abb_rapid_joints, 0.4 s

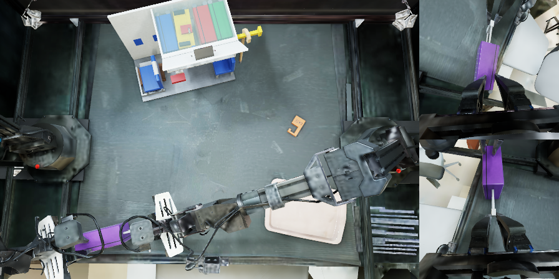R joints 19 42 -20 -9 22 11, -214 173 57, -19 69 -70, 97 26 -1, 10. L joints -77 -12 43 31 53 -125, -260 322 99, -6 -45 -89, -86 -43 28, 20. Camera -112 0 867, 17 1 -99, 1 -100 -1
T_ROB_R: MoveAbsJ [18.7,41.6,-20.5,-8.7,22.1,11.4], vmax, fine, tool0;
T_ROB_R: g_MoveTo 9.9;
T_ROB_L: MoveAbsJ [-76.7,-11.8,42.8,31.2,52.9,-124.8], vmax, fine, tool0;
T_ROB_L: g_MoveTo 19.6;

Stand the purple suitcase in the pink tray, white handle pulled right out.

T_ROB_R: MoveAbsJ [18.9,39.6,-17.0,-9.2,21.3,12.1], vmax, fine, tool0;
T_ROB_R: g_MoveTo 0.0;
T_ROB_L: MoveAbsJ [-76.3,-10.1,44.1,30.3,52.5,-125.0], vmax, fine, tool0;
T_ROB_L: g_MoveTo 20.3;
